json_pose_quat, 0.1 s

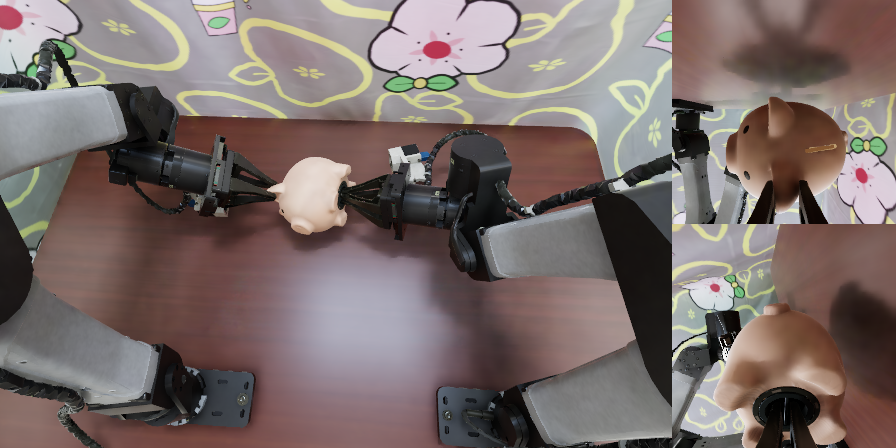R 288 9 96, 20 95 -23, -27 -17 -95, 8. L 289 128 104, 4 -87 -49, 100 6 -2, 19. Camera 52 -3 560, 38 5 -92, 7 -100 -3
{"right": {"position": [0.288, 0.009, 0.096], "rotation": [0.621, -0.765, 0.172, 0.006], "gripper": 0.008}, "left": {"position": [0.289, 0.128, 0.104], "rotation": [0.362, 0.589, 0.631, -0.352], "gripper": 0.019}}

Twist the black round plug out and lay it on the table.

{"right": {"position": [0.289, 0.010, 0.095], "rotation": [0.622, -0.764, 0.170, 0.008]}, "left": {"rotation": [0.361, 0.590, 0.631, -0.351], "gripper": 0.000}}
